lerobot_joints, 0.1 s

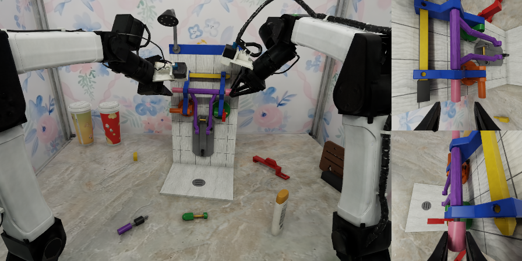R joints 12 103 114 -67 -34 -63, 398 -115 302, 32 65 -69, 95 -16 28, 21. L joints -25 87 87 -32 15 82, 398 78 316, 63 -58 -51, -56 11 -82, 41. Camera -317 18 484, 92 -2 -40, -2 -100 1
{"right_j1.pos": 12.3, "right_j2.pos": 103.2, "right_j3.pos": 113.6, "right_j4.pos": -66.7, "right_j5.pos": -34.0, "right_j6.pos": -63.5, "right_grip.pos": 23, "left_j1.pos": -24.5, "left_j2.pos": 87.3, "left_j3.pos": 87.3, "left_j4.pos": -31.6, "left_j5.pos": 15.2, "left_j6.pos": 81.7, "left_grip.pos": 45}

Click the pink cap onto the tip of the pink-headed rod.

{"right_j1.pos": 11.8, "right_j2.pos": 103.1, "right_j3.pos": 113.2, "right_j4.pos": -67.1, "right_j5.pos": -33.2, "right_j6.pos": -63.5, "right_grip.pos": 10, "left_j1.pos": -24.2, "left_j2.pos": 86.3, "left_j3.pos": 87.2, "left_j4.pos": -31.8, "left_j5.pos": 16.1, "left_j6.pos": 81.6, "left_grip.pos": 45}
